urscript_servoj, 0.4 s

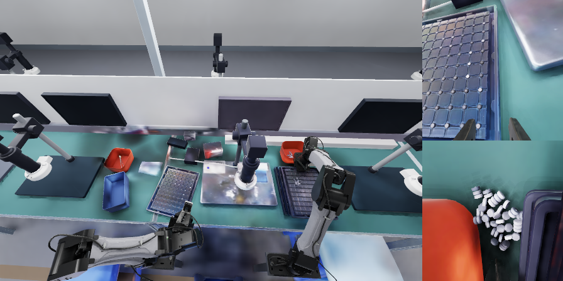R joints -16 128 95 -37 3 74, 482 -443 14, 31 -14 -94, -95 0 -31, 0. L joints -76 58 17 -27 -49 -48, 172 170 56, 80 -4 -60, -20 -96 -21, 33. Camera -44 27 890, 62 4 -78, 5 -100 -1
servoj([-0.2748, 2.2369, 1.6654, -0.6466, 0.0572, 1.2952]) # right
rq_move(255) # right
servoj([-1.3187, 1.0048, 0.2905, -0.4791, -0.8595, -0.8391]) # left
rq_move(164) # left

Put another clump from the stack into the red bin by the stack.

servoj([-0.3378, 2.2681, 1.7410, -0.6888, 0.0326, 1.2377]) # right
rq_move(162) # left
